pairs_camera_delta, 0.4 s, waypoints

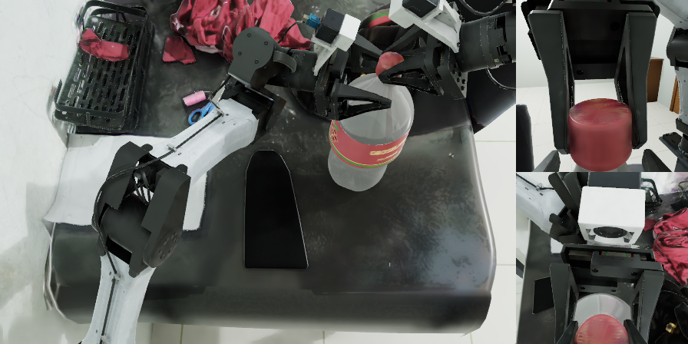R 175 -140 644, -77 9 63, 23 -89 40, 34. L 180 -123 678, 93 21 -30, -31 87 -38, 64. Camera 870, -7 -42 -91

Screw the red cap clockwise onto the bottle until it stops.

R: position x=+3 y=-18 z=+1 rotation rx=+2.4 ry=+5.0 rz=+11.7 grip=-34 | L: position x=+0 y=+1 z=+4 rotation rx=-0.5 ry=+0.0 rz=+0.0 grip=-6
